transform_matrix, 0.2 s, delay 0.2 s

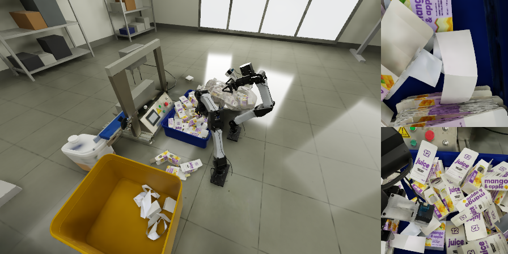R 143 -224 440, 85 -2 -53, 2 -100 7, 95. L 265 -115 194, -3 -21 -98, -99 16 0, 66. Camera -44 810 1017, 30 -65 -70, -91 -42 0
right matrix: 0.530 0.025 0.847 0.143 0.075 -0.997 -0.018 -0.224 0.844 0.074 -0.531 0.440; gripper: 0.095
left matrix: -0.156 -0.987 -0.032 0.265 -0.964 0.159 -0.211 -0.115 0.214 -0.002 -0.977 0.194; gripper: 0.066

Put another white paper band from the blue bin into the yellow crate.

right matrix: 0.530 0.025 0.848 0.143 0.076 -0.997 -0.018 -0.224 0.845 0.074 -0.530 0.440
left matrix: -0.169 -0.982 -0.084 0.256 -0.964 0.183 -0.192 -0.111 0.204 0.049 -0.978 0.186
